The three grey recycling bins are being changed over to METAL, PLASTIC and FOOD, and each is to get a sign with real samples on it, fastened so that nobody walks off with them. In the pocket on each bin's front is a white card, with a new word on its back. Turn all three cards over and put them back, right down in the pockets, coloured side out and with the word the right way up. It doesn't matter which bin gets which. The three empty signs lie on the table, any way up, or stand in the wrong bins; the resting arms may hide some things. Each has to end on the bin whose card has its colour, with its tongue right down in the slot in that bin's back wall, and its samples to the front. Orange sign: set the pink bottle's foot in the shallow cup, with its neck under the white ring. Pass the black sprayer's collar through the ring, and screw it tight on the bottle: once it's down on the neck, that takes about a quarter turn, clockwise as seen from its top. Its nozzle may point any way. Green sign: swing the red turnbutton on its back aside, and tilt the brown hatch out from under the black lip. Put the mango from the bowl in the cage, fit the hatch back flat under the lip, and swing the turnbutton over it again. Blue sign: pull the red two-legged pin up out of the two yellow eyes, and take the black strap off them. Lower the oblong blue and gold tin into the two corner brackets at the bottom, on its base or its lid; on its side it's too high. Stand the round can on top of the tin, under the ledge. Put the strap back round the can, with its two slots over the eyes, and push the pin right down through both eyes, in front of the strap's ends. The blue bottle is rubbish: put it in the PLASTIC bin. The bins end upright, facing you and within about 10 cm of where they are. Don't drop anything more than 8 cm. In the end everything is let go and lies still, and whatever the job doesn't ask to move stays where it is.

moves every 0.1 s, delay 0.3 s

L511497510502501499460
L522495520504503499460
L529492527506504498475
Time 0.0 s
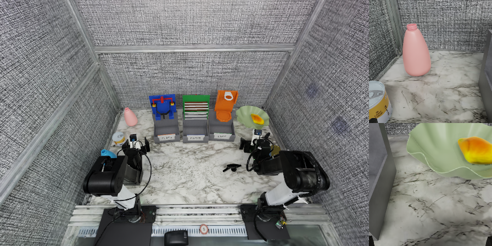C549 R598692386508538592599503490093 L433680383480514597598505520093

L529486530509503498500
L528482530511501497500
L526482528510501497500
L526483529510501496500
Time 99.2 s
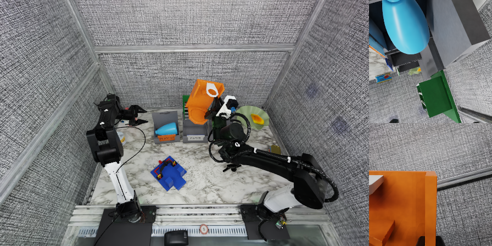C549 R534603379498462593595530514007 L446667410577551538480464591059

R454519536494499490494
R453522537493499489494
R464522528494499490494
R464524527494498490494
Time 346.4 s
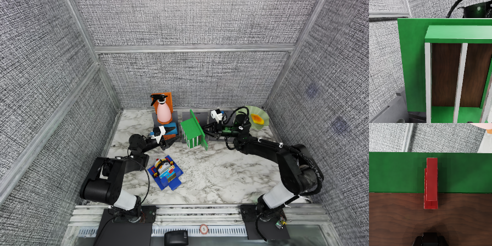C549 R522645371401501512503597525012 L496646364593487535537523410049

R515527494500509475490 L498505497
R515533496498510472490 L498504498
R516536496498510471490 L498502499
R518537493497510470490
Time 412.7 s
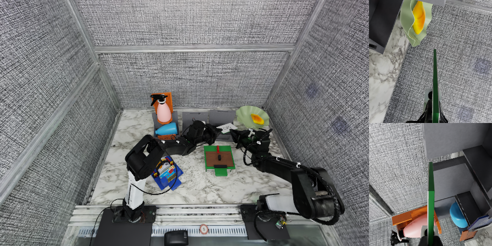C549 R568667385449518584488596473004 L554667387587519547505404528003

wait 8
L501500499500500500523
L501500499500500500523
L501500500499500500516
L500502499
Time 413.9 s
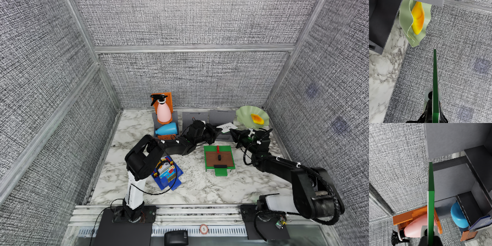C549 R568667385449518584488596473004 L554666387587518547506404527009

R501498500 L500503499
R501498500 L500504499
R500498500 L491502495
R499498500 L482500491
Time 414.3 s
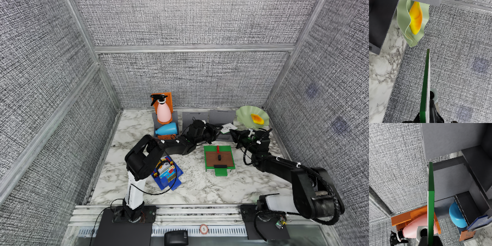C549 R568667385449519584489595472004 L554665388587518547505404527025

L474500486
L471501484
L478504492
L487508498
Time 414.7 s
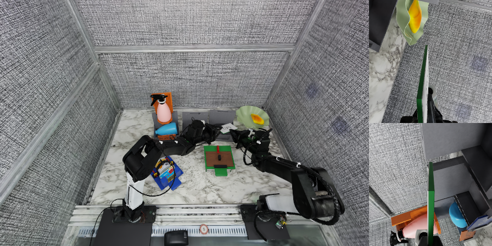C549 R568667385449519584489595472004 L551663384587517546505404527025

R500486502493501499497 L494511501
R498474503485501498497 L496513500
R498468504479502498497 L496513501
R497479501473502497497 L496513501
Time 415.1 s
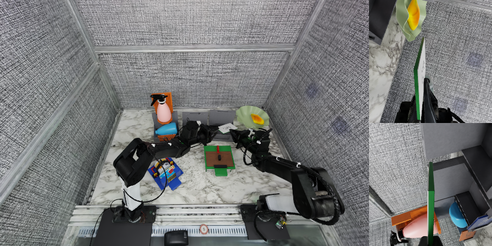C549 R568665386449520584489595470004 L547661382587517546504404526025

R498511496464502496497 L496512501
R499532494459502495497 L497509501
R499543493458502495497 L499506501
R498546492459502495497 L500504501
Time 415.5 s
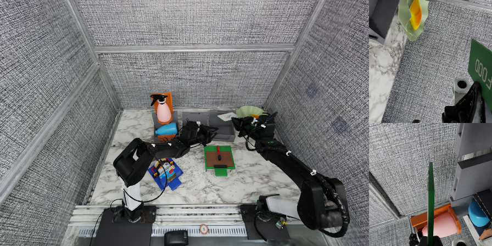C549 R567646391451530582489591460004 L546663382587518546505404527025

R498542490462502496498 L501503501
R498537490463503496498 L501504501
R499533489464503497498 L501504501
R499531489464503497498 L500504501
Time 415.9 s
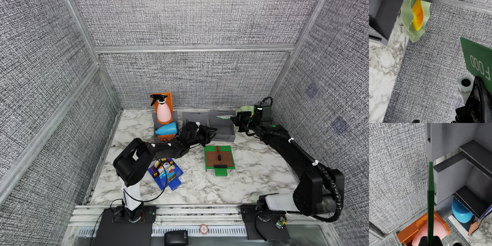C549 R566652393454553571492577437003 L546663382587518546505404527025

R499532487464504497498 L501504501
R499532485463504497498 L500502500
R498535483463504497498 L500501500
R499537482462504496498
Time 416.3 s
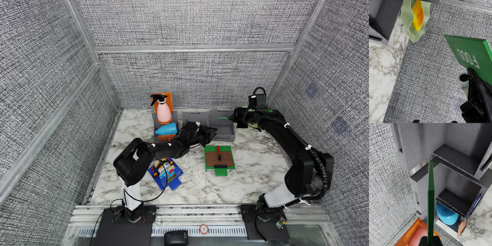C549 R566655397457571556492559420003 L546664382587518546505404528025

R499546480463504496498
R499549479464503496498
R500545477469503497498
R500538478474503498498
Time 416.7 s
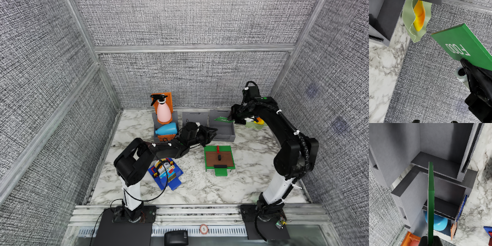C549 R565663399461585535492535407003 L546664382587518546506404528025

R500531479478503498498
R499527482481503498498
R499525484482503499498
R499524484483503499498
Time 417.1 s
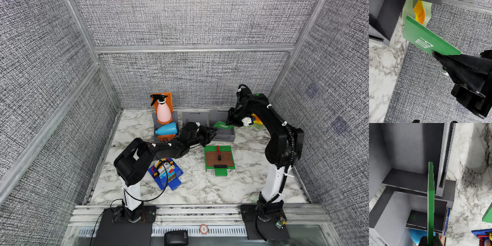C549 R565672398463591520491518402003 L546664382587518546505404528025

R499522483484502499498
R499520483484502499498
R499520484484502499498
R499519484485502499498
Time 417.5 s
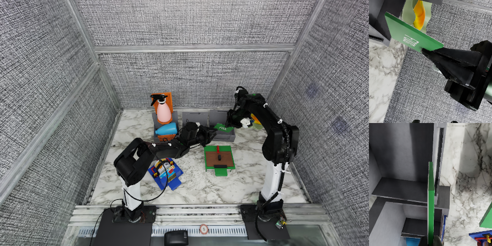C549 R565676399464592515491513401003 L546664382587518546505404528025

R499518483486502499498
R499514481487502499498
R499512482488502499498
R500512482488503499498
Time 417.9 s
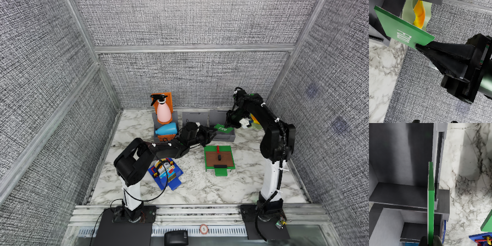C549 R565678399464592513491510401003 L546664382587518546505404528025

R499512482488503499498
R499512483488502499498
R500511484489502499498
R500508487492501499498
R501503491495501500498
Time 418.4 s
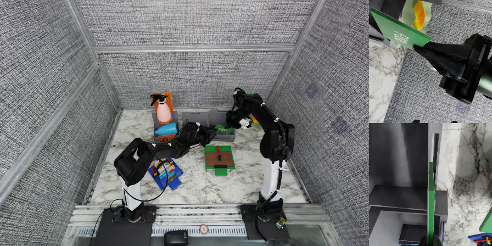C549 R565680398465593508490505401003 L546664382587519546506404528025

R500500495
R500500497
hold
hold
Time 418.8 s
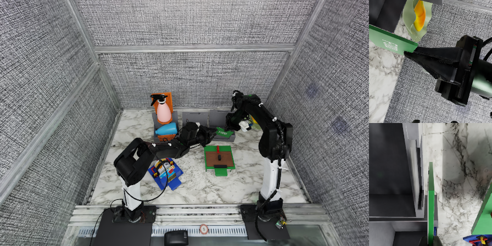C549 R565681395465594504488500401003 L546664382587519546506404528025

hold
R500502502
R500505504502500500498
R501506505
R501509506
R501509506502499499498
R501509505
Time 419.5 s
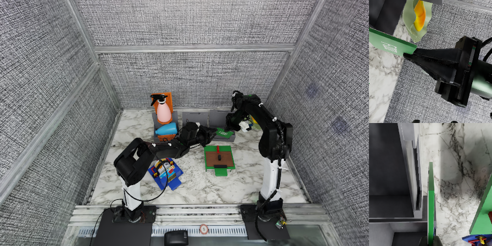C549 R565682395465594503488499401003 L546664382587519546506404528025

R501512503500499499498
R501513501
R501513501499499499498
R501511503498499499498
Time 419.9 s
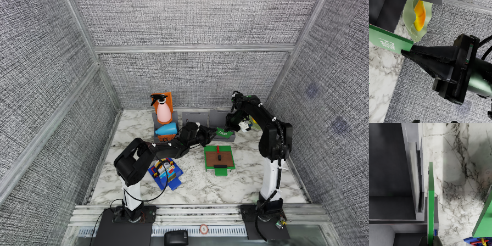C549 R565683396465594504488500401003 L546664382587519546506404528025

R502508507
R502505510
R503501511
R503499509
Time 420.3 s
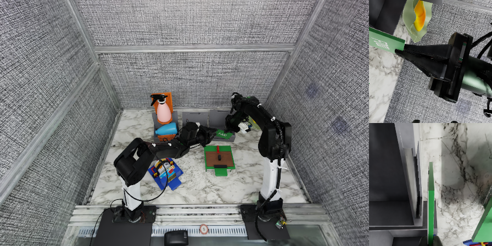C549 R565686396466594502488498401003 L546664382587519546506404528025

R503499508
R503500509
R503501509
R503501507
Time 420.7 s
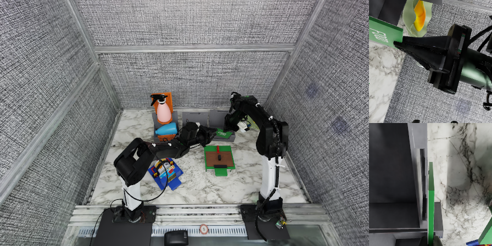C549 R564686398465594502488498401003 L546664382587519546506404528025

R504501505501499499498
R507501504
R510501503
R511501503
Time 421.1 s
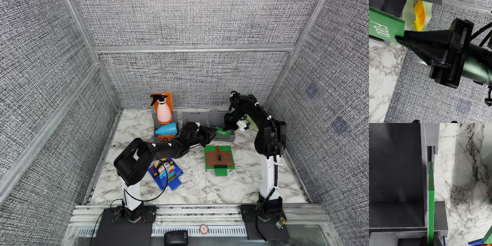C549 R564686400465594502489498401003 L546664382587519546506404528025

R512501502
R513501502
R512501502
R513501501
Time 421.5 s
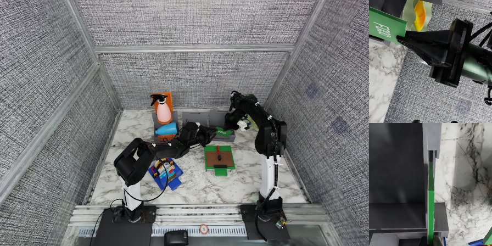C549 R566686400466594502489498401003 L546664382587519546506404528025

R513502501501499498498
R514502500500500498498
R513501500
R510502500500501494498
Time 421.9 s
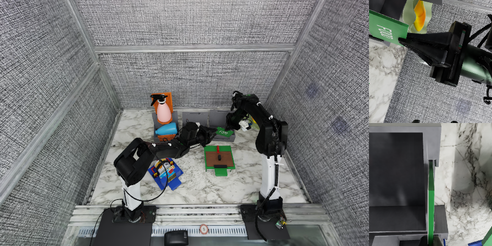C549 R568686400466594501488497401003 L546664382587519546506404528025

R507503500500501491498
R507504500500501487498
R508504501499501485498
R508503502499501484498
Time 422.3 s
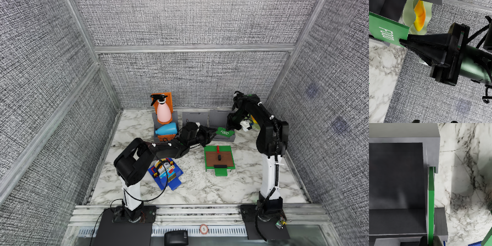C549 R569687400466594501488497401003 L546664382587519546506404528025

R508504503499502484498
R507506502499502485498
R507506503500502486498
R508506503500502487498
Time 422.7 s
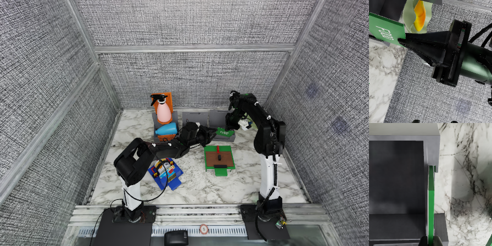C549 R567687400477597501489498401003 L546664382587519546506404528025

R508506502499501488498
R507506504500501488498
R506507504500501488498
R505507505501501490498
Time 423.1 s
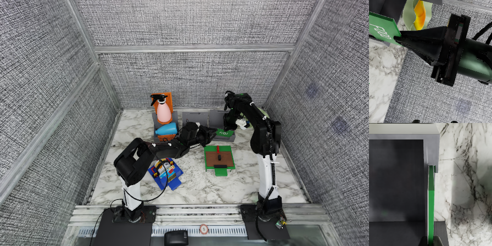C549 R566688400487599500489498401003 L546664382587519546506404528025

R504508506502501492498
R505507507502502494498
R504507506502502494498
R503509505502501494498
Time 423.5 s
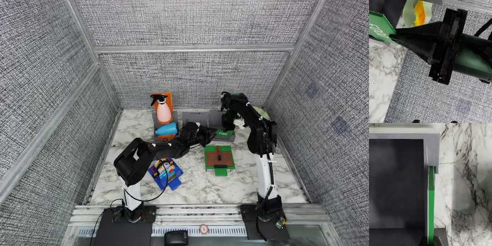C549 R565689400493600499489499401003 L546664382587519546506404528025

R502511505502501494498
R500513505502501494498
R500514505502501495498
R500515505502500497498
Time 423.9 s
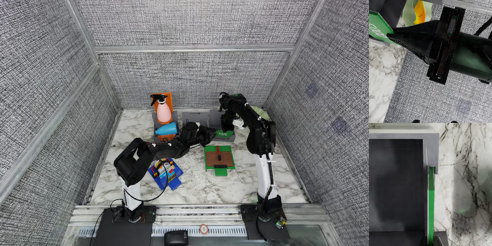C549 R565689400496600500488499401003 L546664382587519546506404528025

R500515506
R501514504
R501512502500500498498
R501512501
